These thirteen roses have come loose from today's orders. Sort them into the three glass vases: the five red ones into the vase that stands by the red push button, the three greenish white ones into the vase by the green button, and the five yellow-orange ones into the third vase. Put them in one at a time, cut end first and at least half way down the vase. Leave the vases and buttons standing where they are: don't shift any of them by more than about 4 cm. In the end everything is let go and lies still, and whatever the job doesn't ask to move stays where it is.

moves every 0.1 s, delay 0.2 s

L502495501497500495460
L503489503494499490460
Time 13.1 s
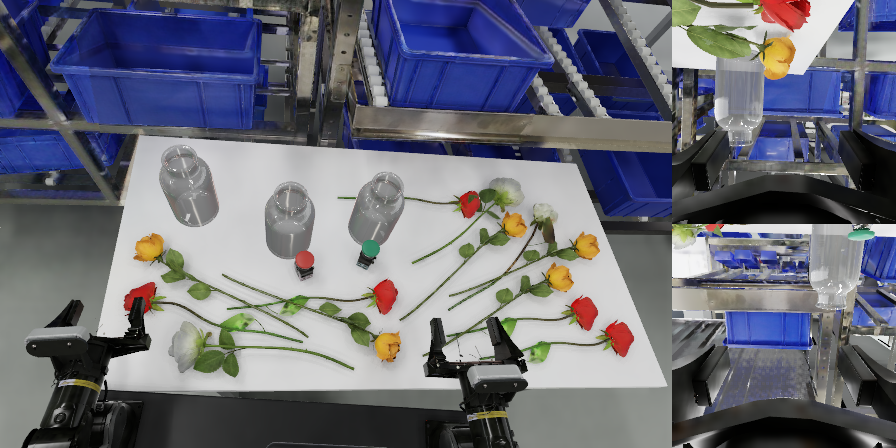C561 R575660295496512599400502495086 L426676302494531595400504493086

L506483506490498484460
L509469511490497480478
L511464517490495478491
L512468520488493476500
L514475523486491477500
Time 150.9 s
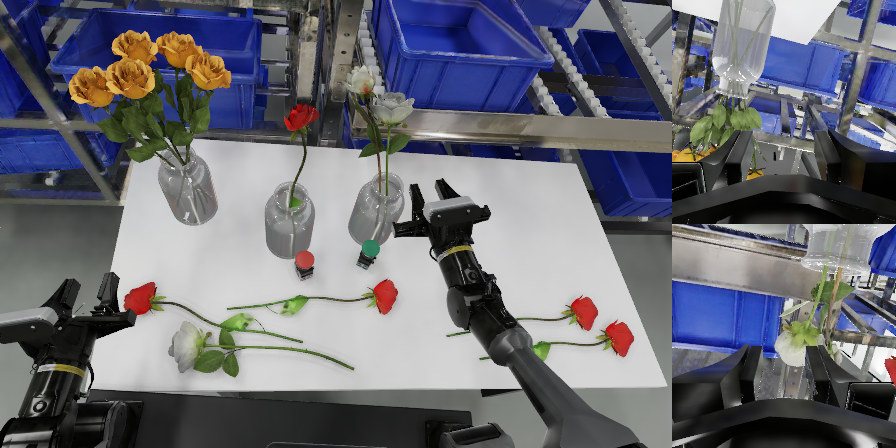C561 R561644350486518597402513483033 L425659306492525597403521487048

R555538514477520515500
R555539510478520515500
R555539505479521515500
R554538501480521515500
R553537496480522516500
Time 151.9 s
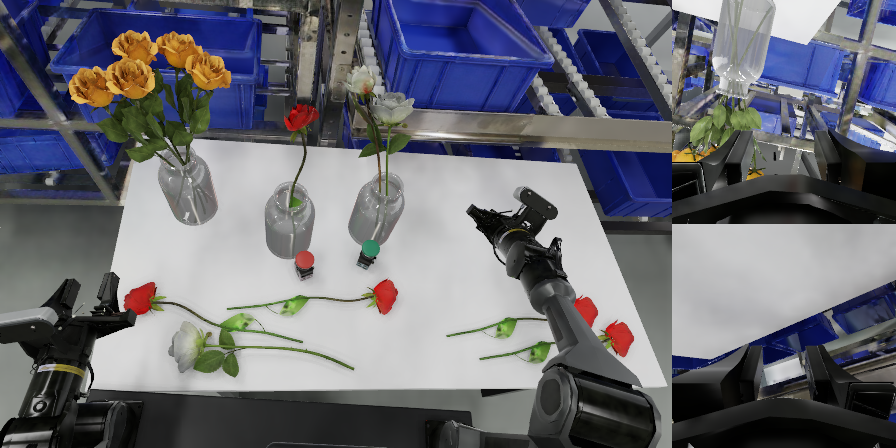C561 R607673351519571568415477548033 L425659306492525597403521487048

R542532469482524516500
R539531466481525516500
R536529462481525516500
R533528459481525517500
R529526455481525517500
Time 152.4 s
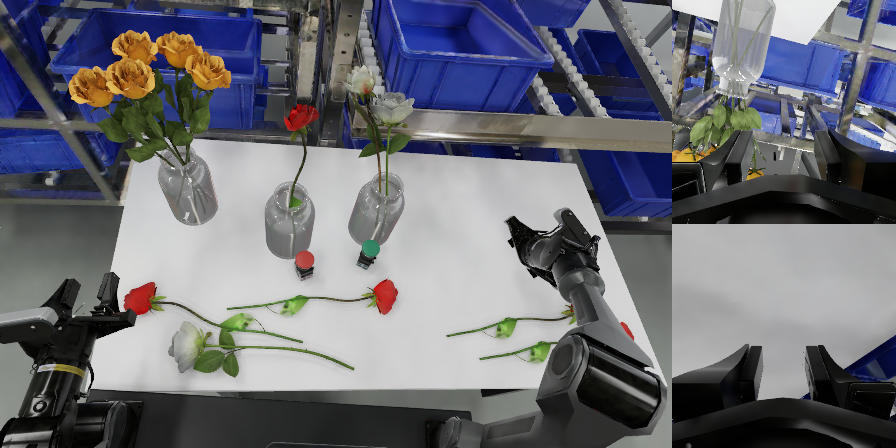C561 R626684340522587543442476578033 L425659306492525597403521487048

R526525452481524517500
R520522451481524517500
R516520451481523517500
R510517454483521516500
R506514457484518515500
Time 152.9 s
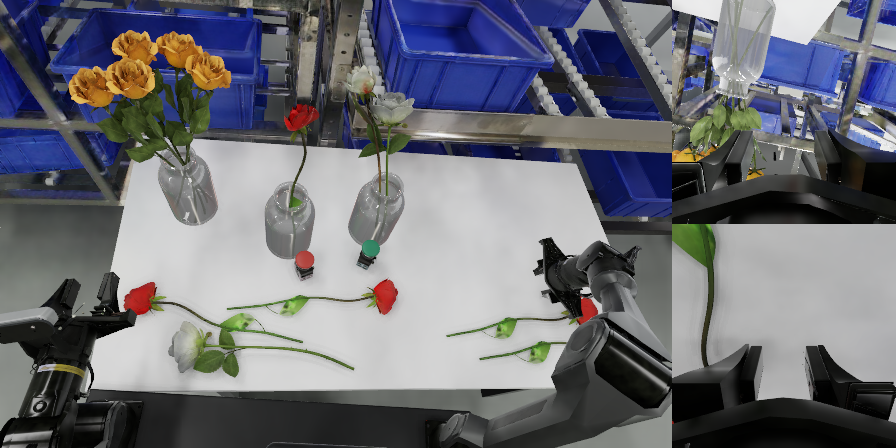C561 R640693324514597519478484596033 L425659306492525597403521487048

R500511462486515513500
R497508466487512512500
R493505474489507510500
R490503480491504508500
R488502484492501507500
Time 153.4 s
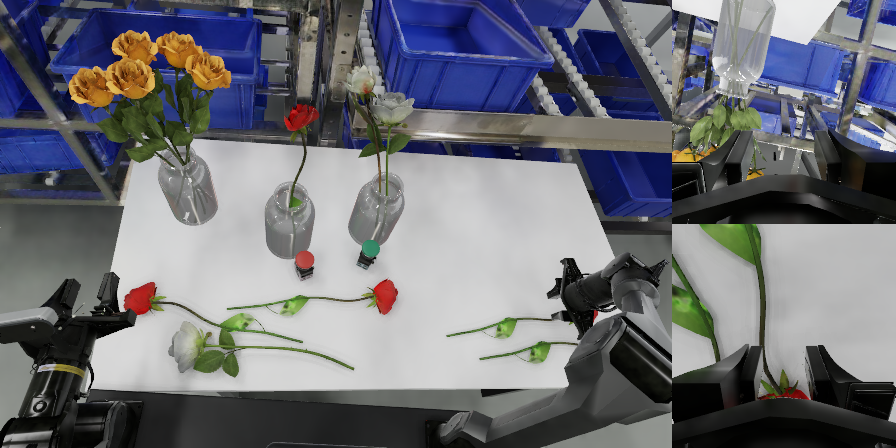C561 R645697313505600506503493600033 L425659306492525597403521487048

R487502485493500506500
R488502486493500506500
R488502486493500506500
R488502487493500506500
R491501489495500504500
R494501493497500503500
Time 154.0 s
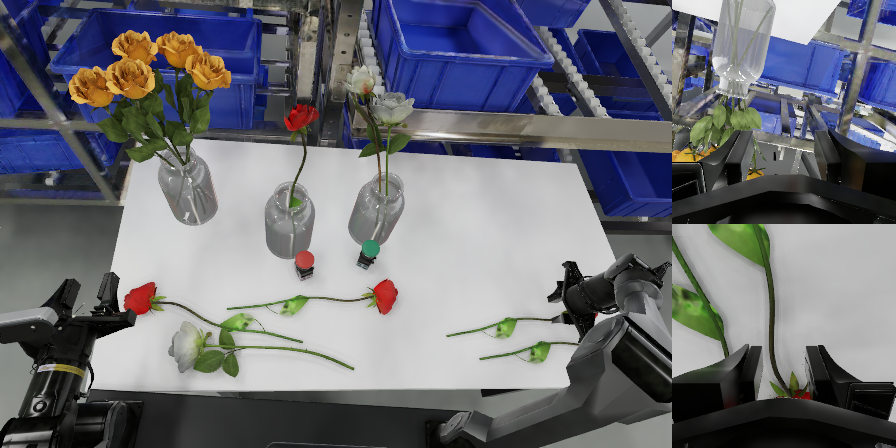C561 R645698311502600503505497600033 L425659306492525597403521487048

R497501496
R498500497
R499500498
hold
hold
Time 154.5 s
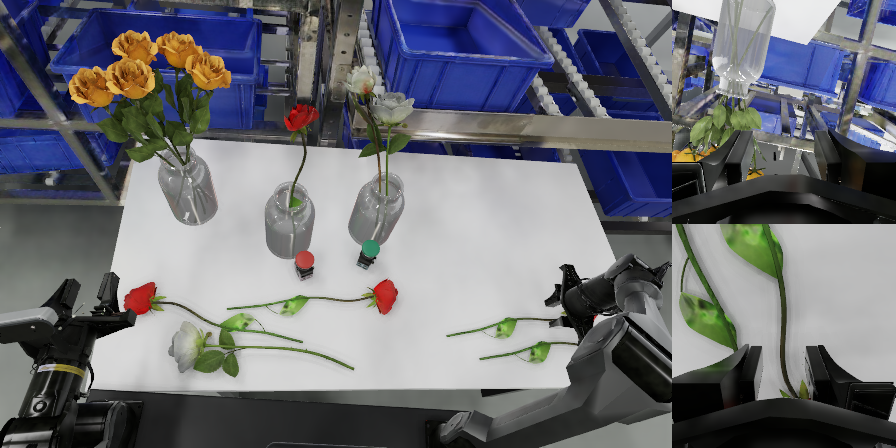C561 R643698309499600500505500600033 L425659306492525597403521487048

hold
R500509500
R500517501
R500523501
R501523502
R502519502
R502516502
R501513502
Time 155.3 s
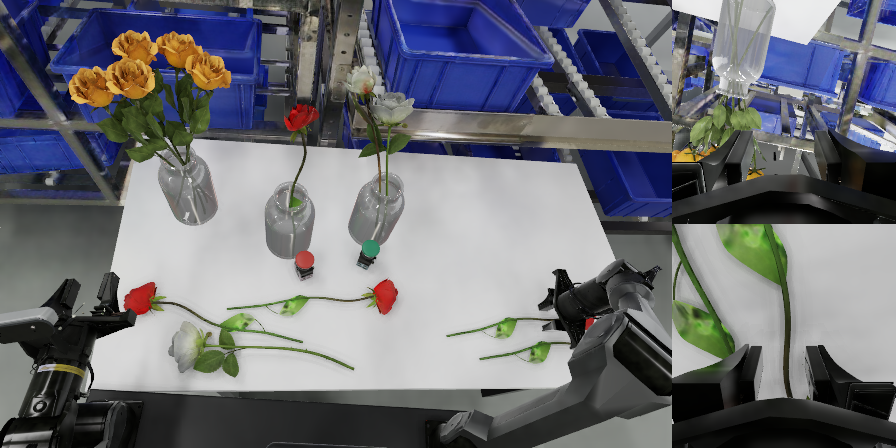C561 R642704309497600499505501600033 L425659306492525597403521487048

R501512501
R501510501
R501510501
R501510501
R501508501
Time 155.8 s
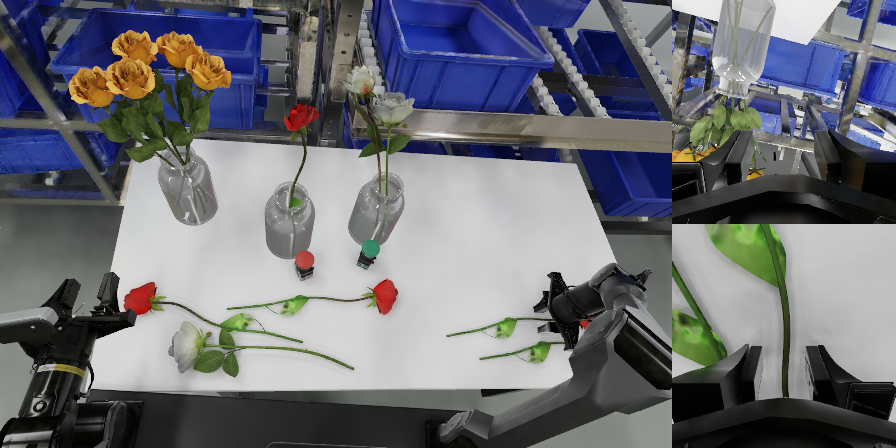C561 R642708309497600499505501600033 L425659306492525597403521487048

R501506501
R501503501
R500503501500500499467
R501503501500500499467
R500503501500500499482
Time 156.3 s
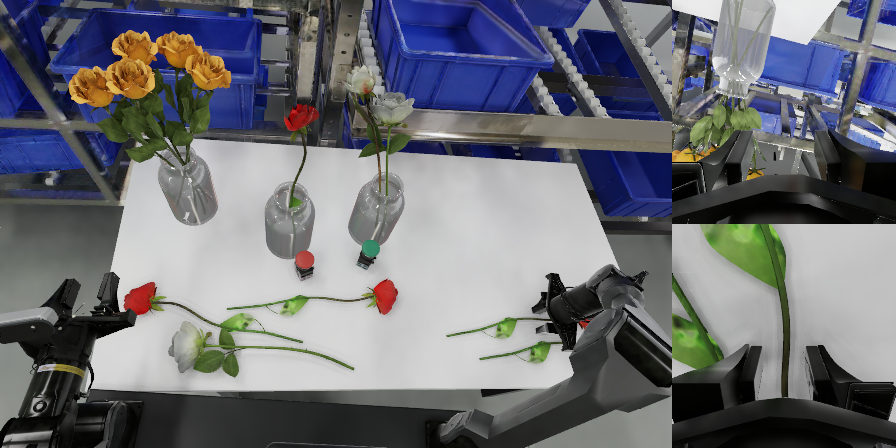C561 R643710309497600499505501600026 L425659306492525597403521487048

R499503500
R499503500
R500503500
R500503499
R500503499
R500503500
R500503500
R500503500
R500503499
R500503499
R500503500
R499486500
R499470500
R496449513503496497496
R495432527507491493496
R488427544512485489496
